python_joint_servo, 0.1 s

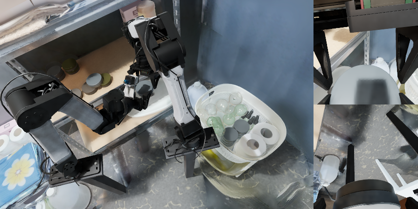R joints 16 115 87 -79 -13 54, 285 -112 416, -33 14 -93, -64 -76 11, 94. L joints -58 105 24 62 -17 -6, 258 -91 412, 72 -62 -31, -65 -76 0, 77. Camera -242 -147 1046, 54 1 -84, -19 -97 -14
right.servo_j([0.272, 2.003, 1.518, -1.378, -0.222, 0.949])
right.gripper.move(0.094)
left.servo_j([-1.014, 1.824, 0.418, 1.074, -0.289, -0.100])
left.gripper.move(0.077)

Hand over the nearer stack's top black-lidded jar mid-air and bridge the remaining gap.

right.servo_j([0.263, 2.015, 1.537, -1.393, -0.219, 0.940])
right.gripper.move(0.095)
left.servo_j([-1.014, 1.800, 0.393, 1.087, -0.296, -0.100])
left.gripper.move(0.036)
